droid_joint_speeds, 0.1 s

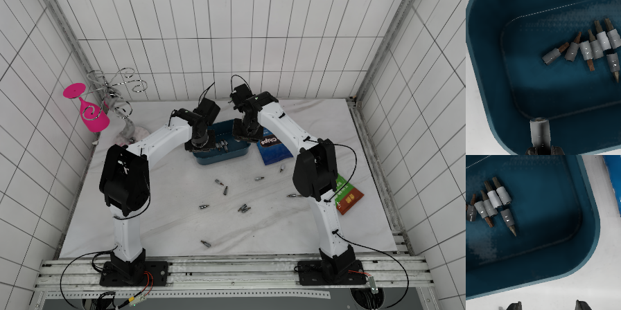R joints 31 129 124 -69 -1 36, 431 -41 124, 24 15 -96, -7 -98 -17, 33. L joints -29 114 95 -53 -11 -32, 409 108 111, 36 1 -93, 7 -100 2, 9. Camera -175 -3 909, 57 0 -82, 0 -100 -1

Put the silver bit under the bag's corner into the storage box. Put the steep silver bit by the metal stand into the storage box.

[-0.16, -0.69, -0.88, -0.14, 0.00, 0.77, 0.64, 0.13, 0.90, 0.90, -0.08, 0.35, 0.97, 1.00]
